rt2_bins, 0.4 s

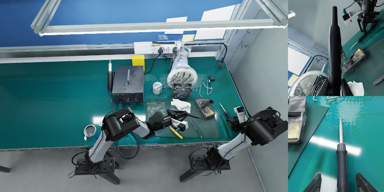R 241 -507 29, 74 22 -63, 30 -96 1, 54. L 232 -192 141, 36 -93 1, -53 -21 -82, 20. Camera -174 37 943, 56 0 -83, -3 -100 -1

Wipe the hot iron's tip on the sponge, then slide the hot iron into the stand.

0 127 183 178 133 150 143 108 128 128 128 128 128 128 255
